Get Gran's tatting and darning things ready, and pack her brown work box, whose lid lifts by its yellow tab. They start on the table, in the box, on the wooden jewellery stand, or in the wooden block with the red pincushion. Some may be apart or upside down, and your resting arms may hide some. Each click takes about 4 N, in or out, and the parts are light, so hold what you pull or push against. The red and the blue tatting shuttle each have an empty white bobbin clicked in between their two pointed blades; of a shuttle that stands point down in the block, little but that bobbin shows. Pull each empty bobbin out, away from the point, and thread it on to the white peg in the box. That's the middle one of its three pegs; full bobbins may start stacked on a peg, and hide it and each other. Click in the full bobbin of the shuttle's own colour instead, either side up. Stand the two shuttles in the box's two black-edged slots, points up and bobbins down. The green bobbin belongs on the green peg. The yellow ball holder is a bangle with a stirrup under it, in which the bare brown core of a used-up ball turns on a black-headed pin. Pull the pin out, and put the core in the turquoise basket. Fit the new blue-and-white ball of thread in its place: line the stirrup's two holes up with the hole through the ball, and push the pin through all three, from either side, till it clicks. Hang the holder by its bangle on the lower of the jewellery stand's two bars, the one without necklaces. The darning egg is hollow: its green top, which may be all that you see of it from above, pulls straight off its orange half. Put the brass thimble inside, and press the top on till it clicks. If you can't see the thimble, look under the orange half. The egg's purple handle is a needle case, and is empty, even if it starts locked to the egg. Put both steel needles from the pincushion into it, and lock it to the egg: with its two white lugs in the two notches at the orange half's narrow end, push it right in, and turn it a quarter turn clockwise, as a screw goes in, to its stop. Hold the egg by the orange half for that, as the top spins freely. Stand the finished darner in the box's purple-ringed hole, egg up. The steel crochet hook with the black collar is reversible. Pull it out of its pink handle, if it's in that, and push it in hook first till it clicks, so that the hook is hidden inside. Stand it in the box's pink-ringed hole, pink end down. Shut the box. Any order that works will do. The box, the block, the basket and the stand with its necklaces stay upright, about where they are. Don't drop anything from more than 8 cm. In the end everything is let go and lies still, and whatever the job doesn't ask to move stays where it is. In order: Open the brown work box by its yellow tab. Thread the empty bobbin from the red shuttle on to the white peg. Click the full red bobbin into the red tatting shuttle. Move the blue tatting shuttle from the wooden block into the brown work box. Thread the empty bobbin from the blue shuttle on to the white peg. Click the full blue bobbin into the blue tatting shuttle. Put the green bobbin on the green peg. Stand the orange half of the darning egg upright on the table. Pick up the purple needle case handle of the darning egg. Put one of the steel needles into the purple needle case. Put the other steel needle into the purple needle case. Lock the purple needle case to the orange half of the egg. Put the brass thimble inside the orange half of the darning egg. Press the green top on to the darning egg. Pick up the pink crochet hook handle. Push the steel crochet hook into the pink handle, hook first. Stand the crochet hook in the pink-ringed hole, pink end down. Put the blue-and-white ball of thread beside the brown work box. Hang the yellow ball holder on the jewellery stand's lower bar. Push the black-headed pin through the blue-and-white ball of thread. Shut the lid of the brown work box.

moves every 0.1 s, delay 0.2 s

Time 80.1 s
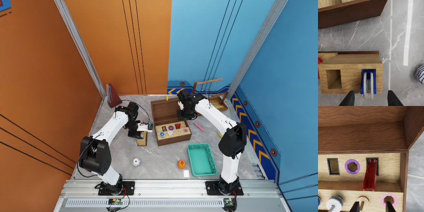C549 R540679373482597518598516513033 L471692351527596496499496400041

R517442429482505553500 L501505505502497499460
R514452428484504556500 L500503503501497499460
R509462436490504554500 L499504501500498500482
R505464447496504552500 L499504500500498500482
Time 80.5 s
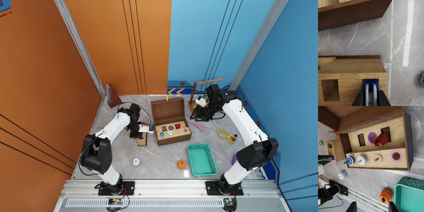C549 R553660357444582510582557495039 L472695352528596496499496400019

R498469460501503544500 L499503500500498500482
R493473471504502537500 L499504500
R482482483505499525500 L499504500
R475489493505497517500 L499504500
